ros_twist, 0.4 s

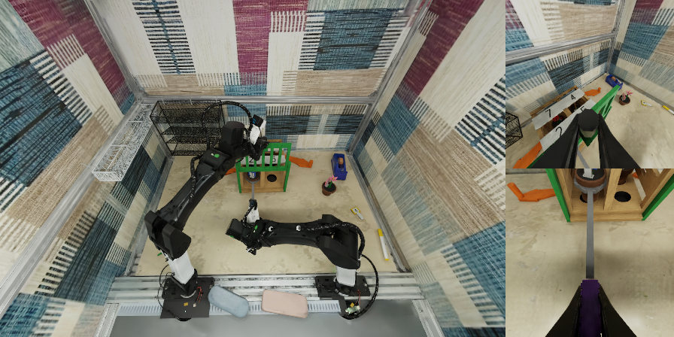R 245 45 87, 72 1 -69, -1 -100 -2, 21. L 433 -4 382, 67 -66 -35, -70 -72 1, 22. Camera -124 30 897, 64 1 -77, -1 -100 -2

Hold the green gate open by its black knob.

right_twist: {linear: {x: 0.032, y: 0.003, z: 0.001}, angular: {x: 0.03, y: -0.01, z: 0.01}}
right_gripper: {position: 0.000}
left_twist: {linear: {x: 0.000, y: 0.000, z: 0.000}, angular: {x: 0.00, y: 0.00, z: 0.00}}
left_gripper: {position: 0.000}
